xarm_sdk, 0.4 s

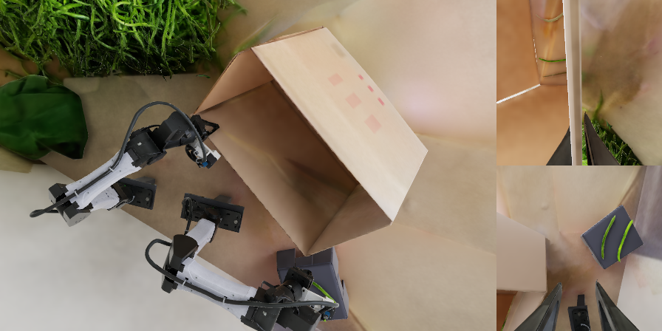R -48 -519 414, -1 -36 -93, -99 14 -4, 45. L 315 -155 341, 28 -53 -80, -64 51 -57, 8. Camera 372 -441 1367, -14 15 -98, 20 -96 -18
right.set_servo_cartesian([-48.0, -519.2, 414.0, -177.6, -20.8, -98.8])
right.set_gripper_position(414)
left.set_servo_cartesian([314.9, -155.4, 340.9, -144.6, -11.4, -136.5])
left.set_gripper_position(76)

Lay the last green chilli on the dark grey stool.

right.set_servo_cartesian([28.6, -495.0, 429.5, -176.0, -24.7, -88.1])
right.set_gripper_position(425)
left.set_servo_cartesian([314.9, -155.6, 341.0, -144.5, -11.4, -136.5])
left.set_gripper_position(0)
